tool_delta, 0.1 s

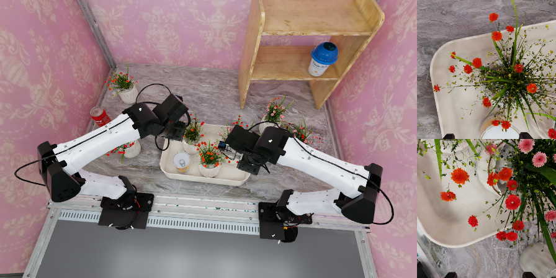R 148 722 321, -1 95 32, 35 -29 89, 47. L -107 708 432, 18 87 45, 95 -4 -30, 47. Camera 902, 1 87 49, 100 -1 0

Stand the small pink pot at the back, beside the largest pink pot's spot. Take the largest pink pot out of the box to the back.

R498527491495513527505 L493537498488499522506
